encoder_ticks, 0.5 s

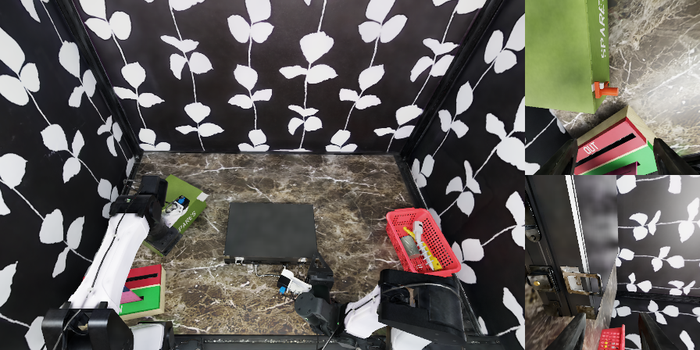R joints 74 97 15 49 72 -54, 224 -115 80, 98 -4 -18, 17 -6 98, 46. L joints 0 74 66 -69 -8 33, 252 330 165, 21 14 -97, -51 -83 -23, 69. Camera -114 51 893, 64 -1 -77, 0 -100 1
2893,3153,2214,2601,2862,1433,46,2045,2894,2803,1262,1959,2428,69

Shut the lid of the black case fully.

3073,3026,2414,1820,2949,1995,69,2045,2894,2804,1262,1959,2428,70
